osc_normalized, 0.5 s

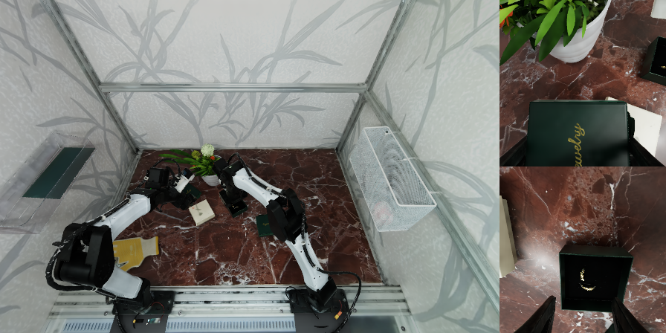R 369 5 69, 9 6 -99, 54 -84 0, 56. L 385 202 110, 53 -35 -77, -61 -79 -5, 85. Camera -115 -59 905, 63 -1 -77, -1 -100 0

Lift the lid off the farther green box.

[-0.005, -0.006, -0.005, 0.003, 0.015, -0.002, 0.10, 0.000, 0.000, 0.000, 0.000, 0.000, 0.000, -0.72]
